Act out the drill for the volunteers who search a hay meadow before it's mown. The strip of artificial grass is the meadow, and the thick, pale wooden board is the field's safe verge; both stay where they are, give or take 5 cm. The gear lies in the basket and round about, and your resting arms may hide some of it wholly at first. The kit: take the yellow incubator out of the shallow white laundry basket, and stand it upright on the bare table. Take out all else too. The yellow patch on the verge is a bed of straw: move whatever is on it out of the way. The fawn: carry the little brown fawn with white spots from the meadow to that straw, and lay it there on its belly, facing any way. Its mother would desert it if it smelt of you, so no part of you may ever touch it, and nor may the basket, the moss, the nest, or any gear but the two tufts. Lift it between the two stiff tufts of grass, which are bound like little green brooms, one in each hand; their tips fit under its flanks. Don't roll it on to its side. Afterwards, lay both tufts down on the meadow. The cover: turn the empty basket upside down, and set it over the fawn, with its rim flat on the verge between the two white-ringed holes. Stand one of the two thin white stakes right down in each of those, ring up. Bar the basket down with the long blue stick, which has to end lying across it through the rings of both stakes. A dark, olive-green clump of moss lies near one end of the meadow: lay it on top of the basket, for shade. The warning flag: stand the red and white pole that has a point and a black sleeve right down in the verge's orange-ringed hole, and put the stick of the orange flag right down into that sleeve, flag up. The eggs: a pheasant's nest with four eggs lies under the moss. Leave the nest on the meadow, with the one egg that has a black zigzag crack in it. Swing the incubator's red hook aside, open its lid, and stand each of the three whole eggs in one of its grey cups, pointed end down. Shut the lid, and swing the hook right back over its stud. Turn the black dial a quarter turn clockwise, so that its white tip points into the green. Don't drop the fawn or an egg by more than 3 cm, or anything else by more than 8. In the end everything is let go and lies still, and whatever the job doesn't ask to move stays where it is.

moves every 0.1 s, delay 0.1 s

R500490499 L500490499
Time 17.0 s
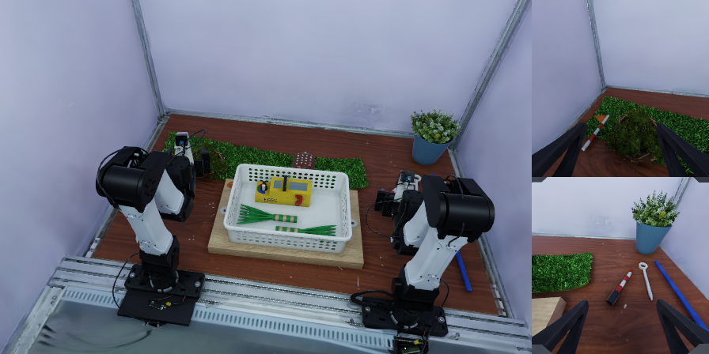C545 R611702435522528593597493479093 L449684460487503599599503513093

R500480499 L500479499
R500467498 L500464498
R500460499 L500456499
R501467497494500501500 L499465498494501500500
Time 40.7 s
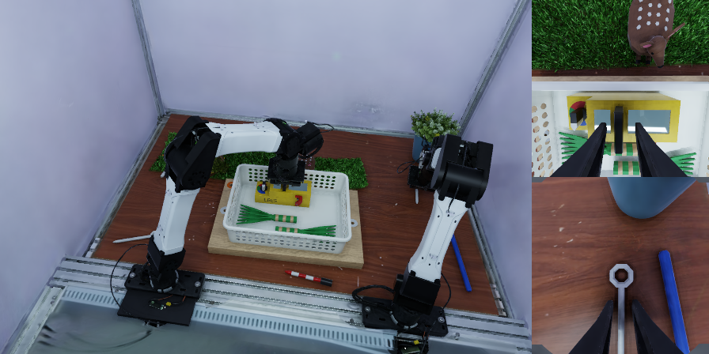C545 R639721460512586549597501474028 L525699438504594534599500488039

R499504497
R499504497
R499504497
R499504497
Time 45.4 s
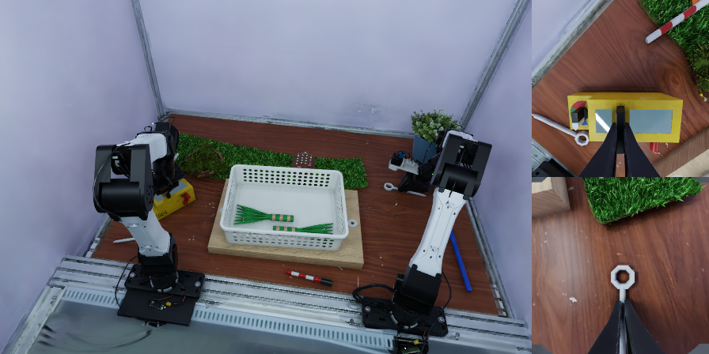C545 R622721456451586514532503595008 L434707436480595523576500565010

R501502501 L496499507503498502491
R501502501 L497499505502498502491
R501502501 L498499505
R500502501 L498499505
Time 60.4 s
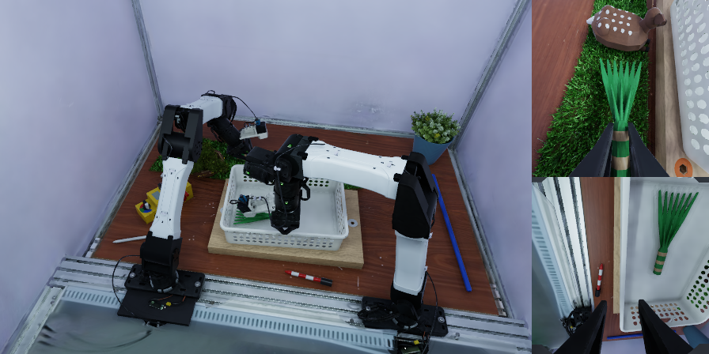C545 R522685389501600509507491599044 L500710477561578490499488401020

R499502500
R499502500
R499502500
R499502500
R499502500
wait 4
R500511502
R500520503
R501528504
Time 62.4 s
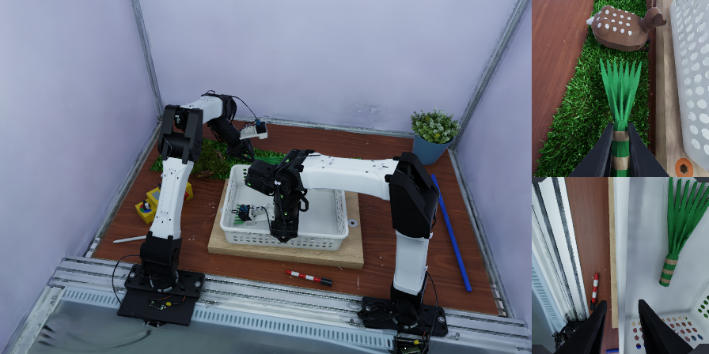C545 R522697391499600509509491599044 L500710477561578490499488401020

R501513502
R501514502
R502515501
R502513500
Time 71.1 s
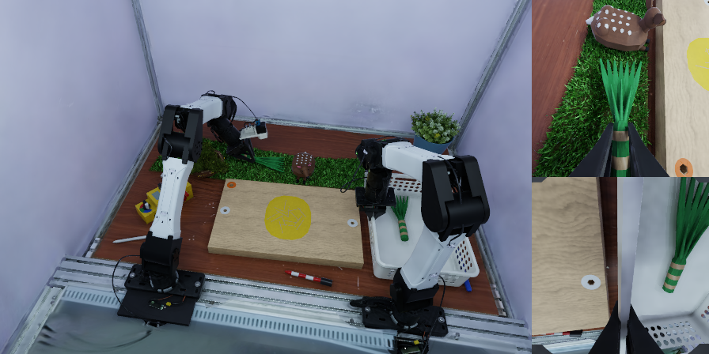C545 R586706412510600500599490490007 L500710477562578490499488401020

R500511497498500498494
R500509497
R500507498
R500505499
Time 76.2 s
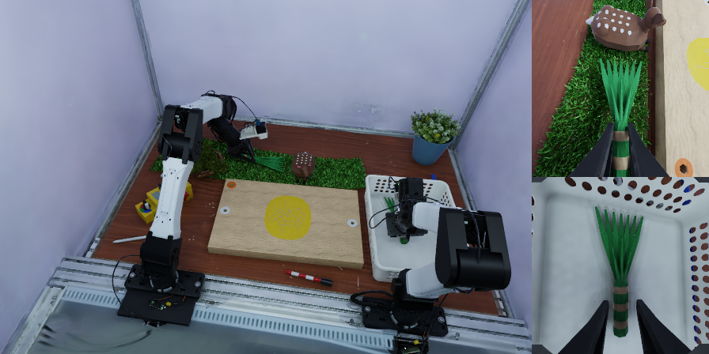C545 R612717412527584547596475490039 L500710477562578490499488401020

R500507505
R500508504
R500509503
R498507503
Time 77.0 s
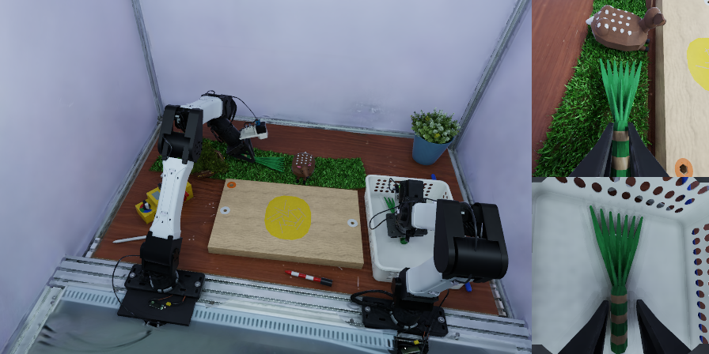C545 R614719413528583548596475489039 L500710477562578490499488401020

R496504500
R497503500
R497502500
R498502499
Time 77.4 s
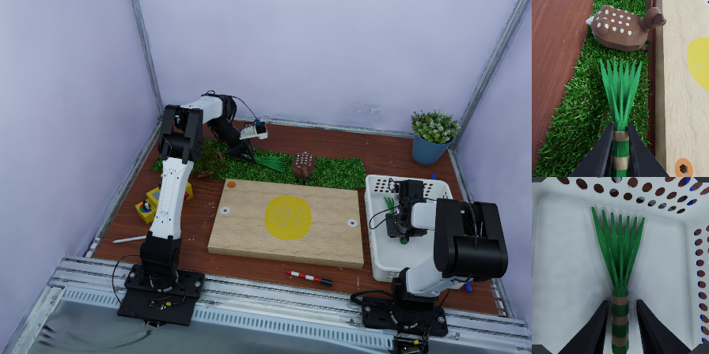C545 R613719414527583548596475490040 L500710477562578490499488401020

R498502498
R499502498
R499502498
R499502498
R499502498
R499502498
R499502498
R499502498
R499502498
R499502498499501501461
R500502498499501501461
R501500499500501500481
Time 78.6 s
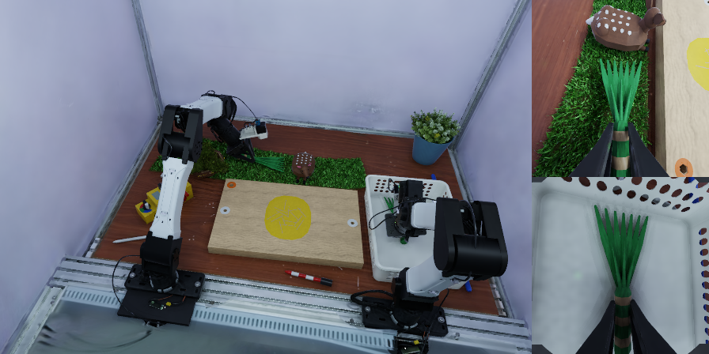C545 R613720414525584548597476490021 L500710477562578490499488401020

R501499499500501499480
R501499499500501499480
R501489499
R502478499
R502461500
R502446504
R502436508504501499490
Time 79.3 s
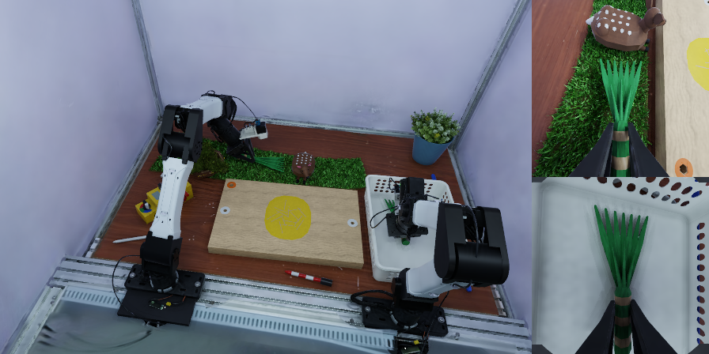C545 R612714412525586544597477491021 L500710477562578490499488401020

R502436506504501499490
R498444510499494499490
R495449516496488498490
R489455532493476496490
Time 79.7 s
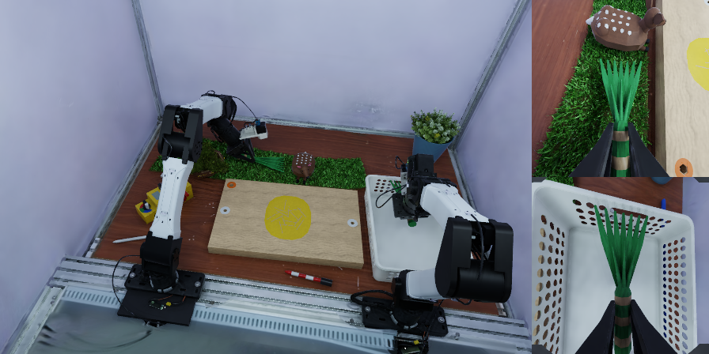C545 R612696415524586545597477494021 L500710477562578490499488401020

R485462544491466495490
R481473552490458495490
R478479555491454495490
R475486556494452496490
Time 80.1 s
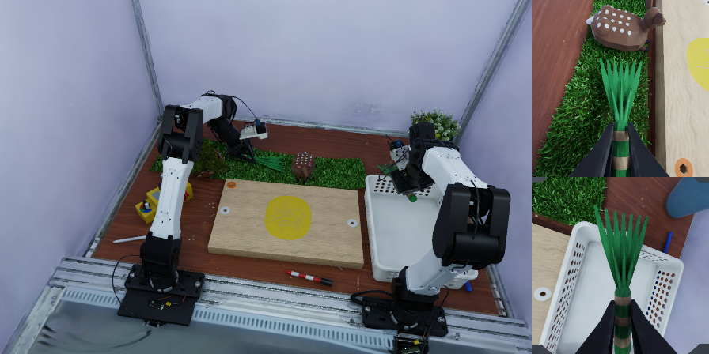C545 R609689430512591539593475529021 L500710477562578490499488401020

R473492557495451497490
R472498556497450498490
R472503557499449499490
R471511555501449500490
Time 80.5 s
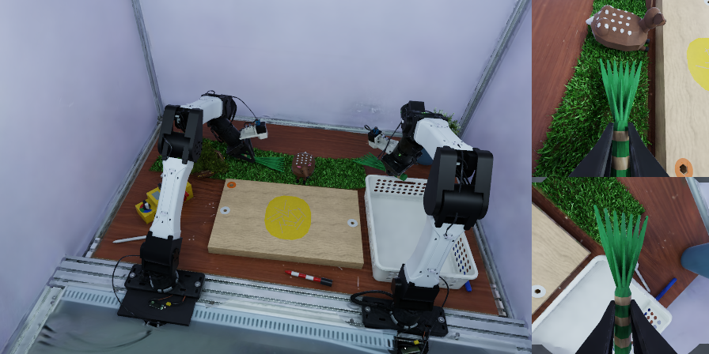C545 R602691448497595532570480569021 L500710477562578490499488401020

R470516553503449501490
R468526551504449502490
R467533549506449503490
R472530539506456504490
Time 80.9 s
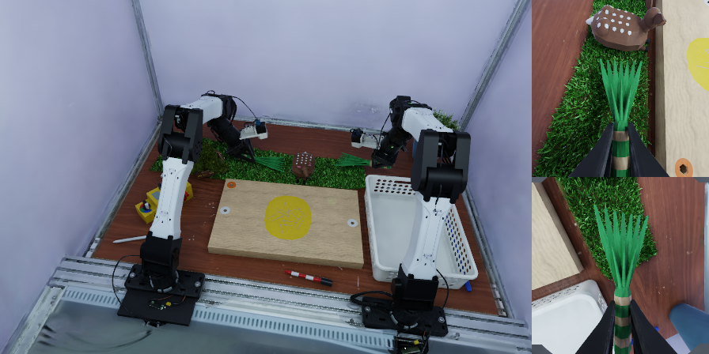C545 R595702465481595525532482593021 L500710477562578490499488401020

R476524530507464504490
R483507518507476504490
R488495512507485503490
R491489509506491502490
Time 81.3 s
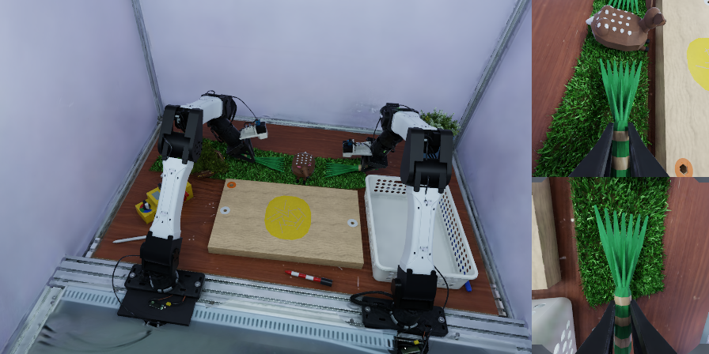C545 R591711470473594520507481598021 L500710477562578490499488401020

R492488508505494502490
R493490507505496502490
R493491506504497502490
R495493506503498502490
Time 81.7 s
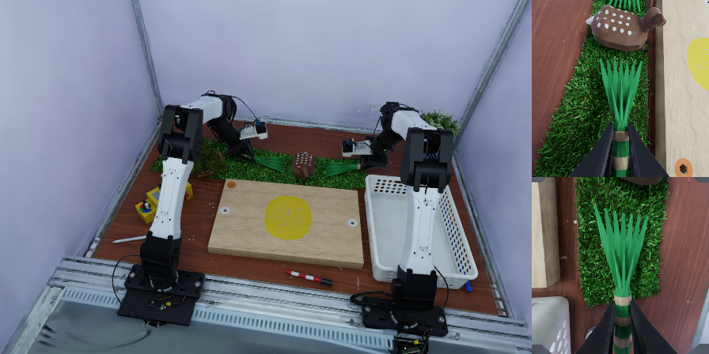C545 R590710471471594521504480598021 L500710477562578490499488401020

R497493506503499501490
R499495505
hold
hold
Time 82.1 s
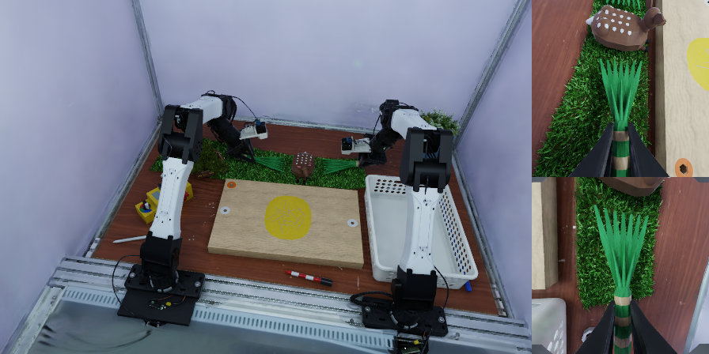C545 R589708472470593523502477597021 L500710477562578490499488401020

hold
R499502503500499498490 L503503500500500503490
R497504505500498496490 L505505500500501506490
R493509505500498496490 L509509500500501506490
R491516502499499496490 L512514501501501505490
R490519499498500497490 L513518502500500504490
R491520499498501497490 L513521503500499504490
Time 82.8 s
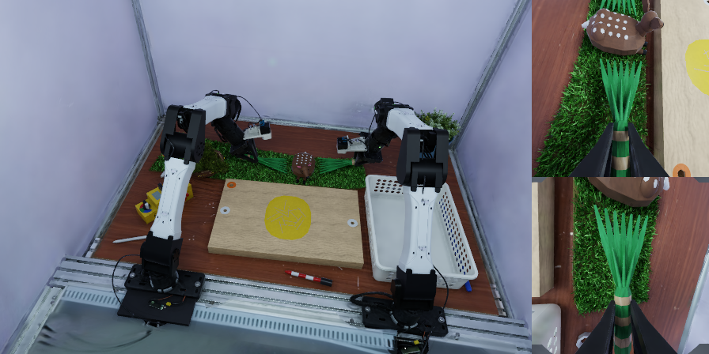C545 R585708474470593523498475597021 L504709476560579490497489401020

R491519498497502498490 L512521503499499504490
R491517498497503498490 L513520503499499503490
R492514497497503498490 L513519503499499503490
R492513497497503498490 L512516504500499503490
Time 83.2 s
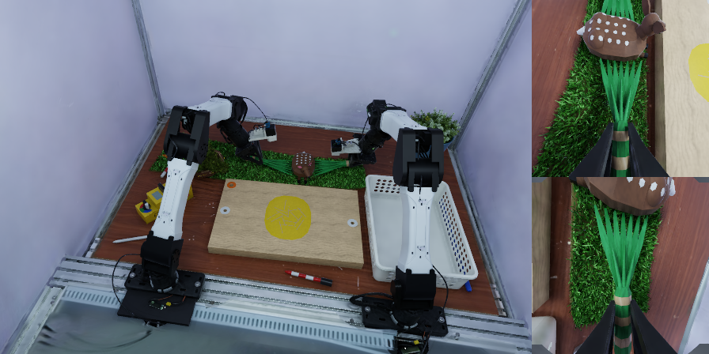C545 R581710474471593524497475597021 L507711475559580489498488401020

R493512497497503499490 L512514505
R492511496497503499490 L513512506
R492511496497503499490 L513511506
R493511496496503499490 L512510507
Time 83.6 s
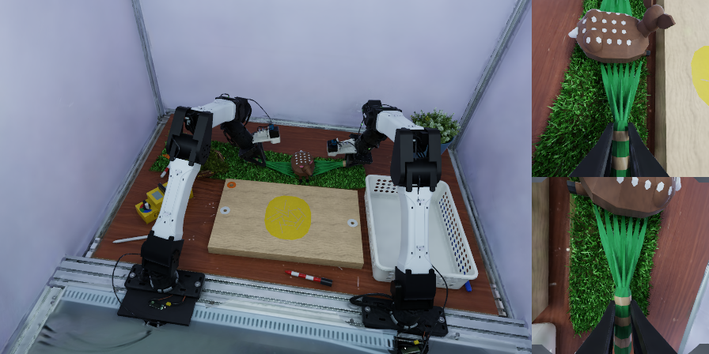C545 R578710474471593524497474597021 L510712475558580488498487401020

R495510496497503499490 L510510507
R497510497497503499490 L509510507
R500509498497503499490 L507510506
R501509498497503499490 L505510506
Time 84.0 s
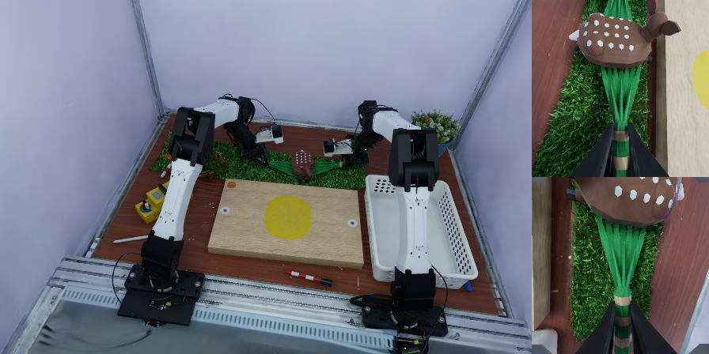C545 R576711474472593523497475597021 L512712475558580488498487401020

R502509498497503499490 L504510506
R501508498498503499490 L504510506
R501507498498503499490 L504510506
R502507498498503499490 L504510506
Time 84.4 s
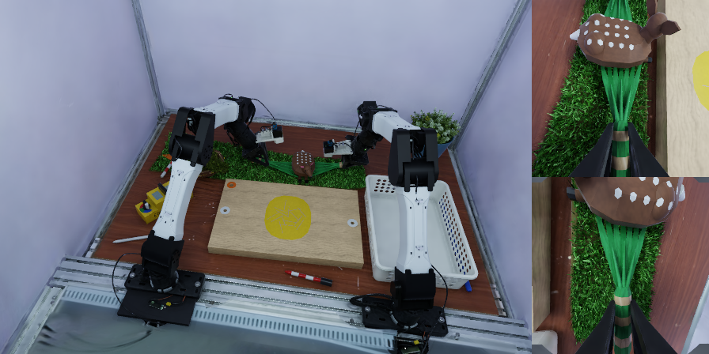C545 R576711474472593523497476597021 L512712475558580489498487401020

R501507498498502500490 L504509505
R500506497 L503507503
R499505498 L502503502
R499503498 L501503502
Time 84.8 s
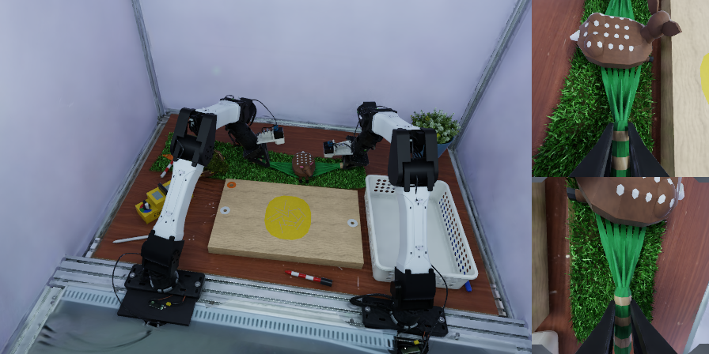C545 R577712474473594523499476597021 L513714476558581489498488401020

R499503498 L500503501
R499503498 L500503501
R499503498 L500503500
R499502498 L500503500
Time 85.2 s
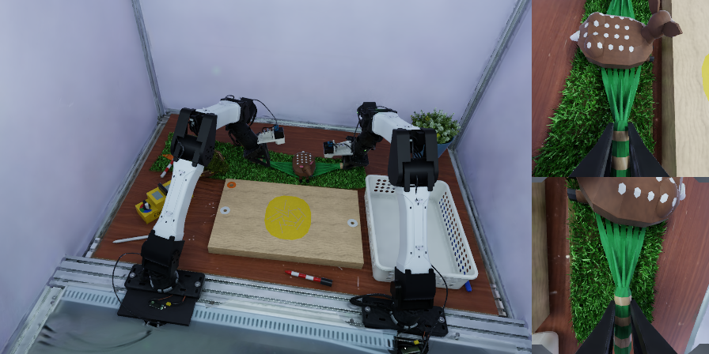C545 R577712474473594523500476597021 L513714477558581489498488401020

R499502498 L500503500
R499502498 L500503500
R499502499 L499502499
R499501499 L499502499
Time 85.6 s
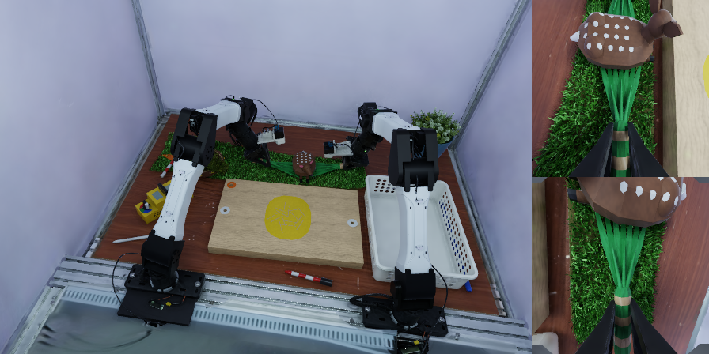C545 R577713474473593523500476597021 L513714477558581490498489401020

L499502499
L498502498
L497502497
L496502497
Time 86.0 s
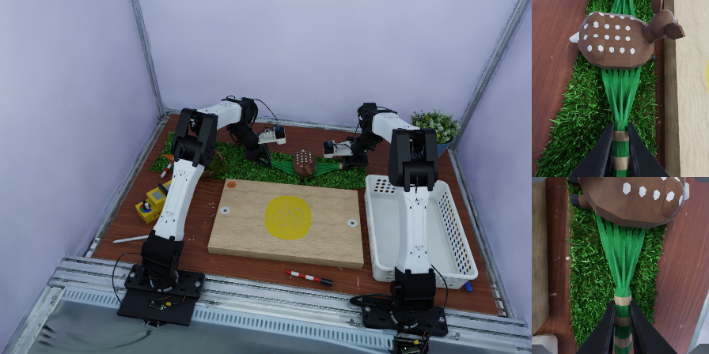C545 R576713474472593522500477597021 L514714477558581491498490401020

L496501497
L497502497
L497501498
L497501498
R501497500 L497499498
R501494500 L497497498
R501487500 L497490498
R501480500 L497483498
R502473501 L497475498
R502467504 L498469499
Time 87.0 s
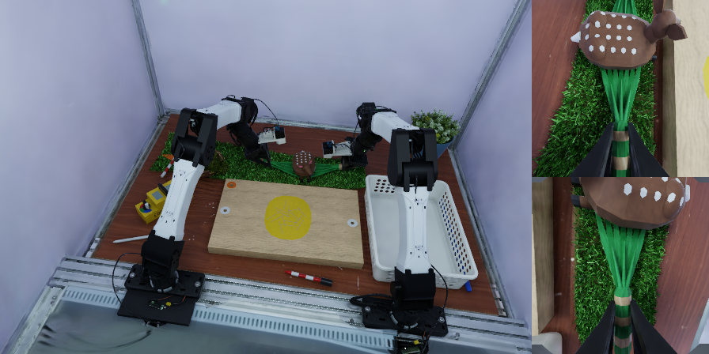C545 R576711473472594520499479598021 L513713476556582489499488401020

R503466501 L500466498
R502468497 L501466495501500497490
R500473487 L498468487501500497490
R497472481503501500490 L497467481503500496490
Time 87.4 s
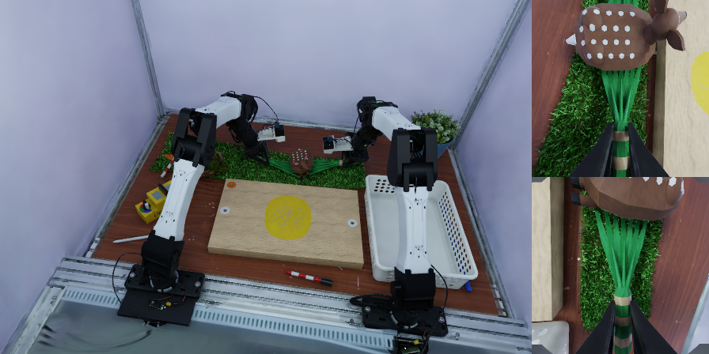C545 R575708471472594518499481598021 L511711474554583486499484401020

R495471474505501500490 L495467472504500495490
R492467473508501500490 L496464472508500494490
R492467475510501501490 L498465472509500493490
R491469477510502501490 L500468474510500493490
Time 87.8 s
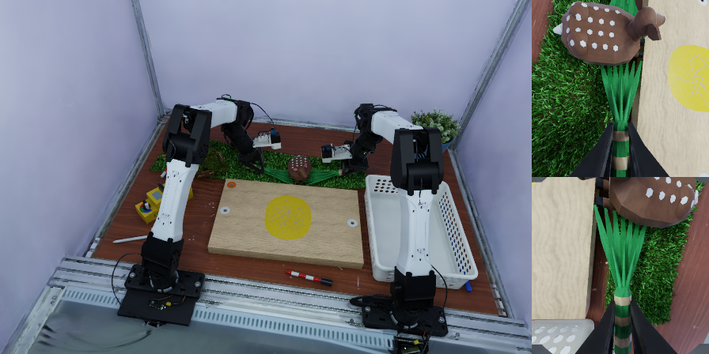C545 R573707459473595514497485599021 L507710464553584487502483401020

R491474476509502501490 L499472464506502493490
R491476476509502501490 L498474454502503494490
R492476476509502501490 L498477448499505494490
R492476477510502501490 L500476458503504493490
